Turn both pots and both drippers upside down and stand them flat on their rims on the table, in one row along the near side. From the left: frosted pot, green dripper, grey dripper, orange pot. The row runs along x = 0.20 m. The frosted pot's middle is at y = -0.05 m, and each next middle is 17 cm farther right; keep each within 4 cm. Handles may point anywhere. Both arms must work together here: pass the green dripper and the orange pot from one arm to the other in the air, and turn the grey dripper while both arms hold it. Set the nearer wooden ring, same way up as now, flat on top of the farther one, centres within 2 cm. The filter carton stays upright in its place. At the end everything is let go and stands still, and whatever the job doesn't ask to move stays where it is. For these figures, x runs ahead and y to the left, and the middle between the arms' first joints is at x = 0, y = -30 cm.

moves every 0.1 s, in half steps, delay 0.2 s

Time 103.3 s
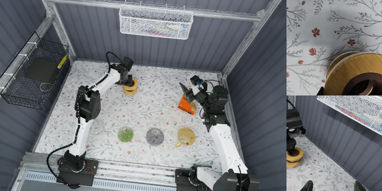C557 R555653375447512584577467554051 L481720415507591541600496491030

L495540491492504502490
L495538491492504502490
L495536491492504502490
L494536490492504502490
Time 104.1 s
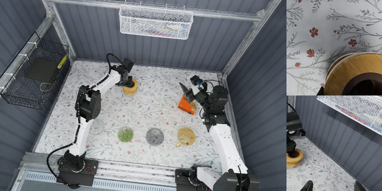C557 R555653375447512584577467554051 L480724415507592540599497490030

L501504497
L500504496
L500504496
L500504496
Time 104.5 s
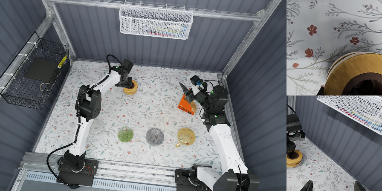C557 R555653375447512584577467554051 L480726415507592539599497489030

L499504494
L497504495
L497504495498498501518
L497502495498498501518
L499504494498498501516
L501494502
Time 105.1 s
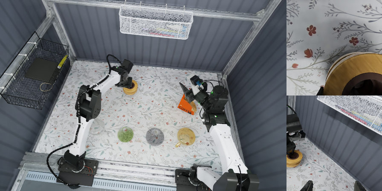C557 R555653375447512584577467554051 L480726415508592538599497489039

L501480502
L502470503
L502448503
L502426503
L496398489
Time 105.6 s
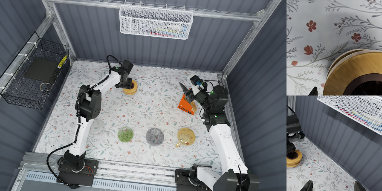C557 R555653375447512584577467554051 L480726414507593537599497489047

L487380466
L480380456
L482370459505500497500
L489388478510500497500
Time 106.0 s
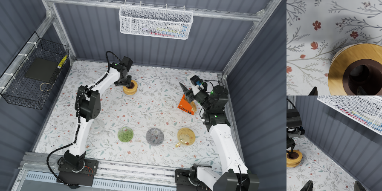C557 R555653375447512584577467554051 L479719412506594534599498489047

L496418489510500497500
L500444496508500498500
L501456497508500498500
L500454500510498497500
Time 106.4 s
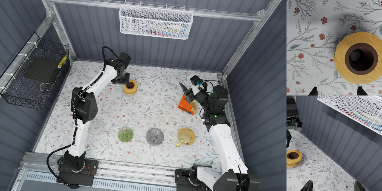C557 R555653375447512584577467554051 L477709408506594534599498489047

L499454503510498497500
L499456503510498497500
L500460504510498497500
L500474504505498497500
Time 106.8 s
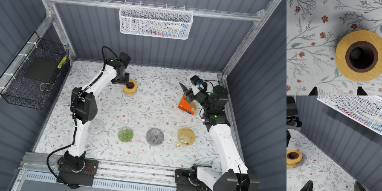C557 R555653375447512584577467554051 L477708408506594534599498489047

L502488503
hold
L500512500
L499514498
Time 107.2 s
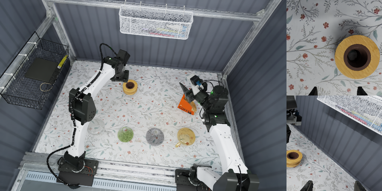C557 R555653375447512584577467554051 L477702408507592539599497489047

L500514500
L500514500
L500514500
L500514500
L502512499
L502512499
L500512500
L500512500
L500512500
L502508499
L502504499
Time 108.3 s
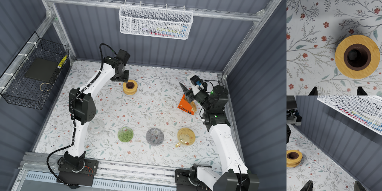C557 R555653375447512584577467554051 L477702408507592538599497490047

hold
hold
hold
hold
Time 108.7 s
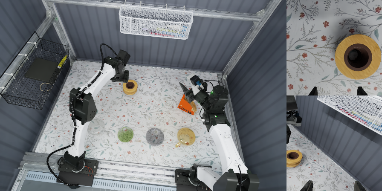C557 R555653375447512584577467554051 L477703408507592537599497490047

hold
hold
hold
hold
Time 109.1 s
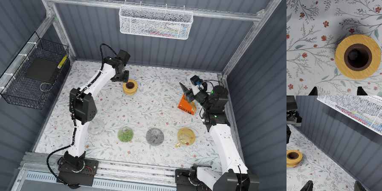C557 R555653375447512584577467554051 L477703408507592537599497490047

hold
hold
hold
hold
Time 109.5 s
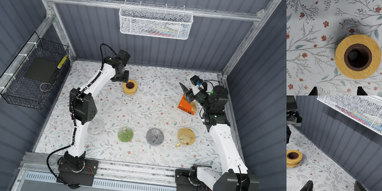C557 R555653375447512584577467554051 L477703408507592537599497490047

done
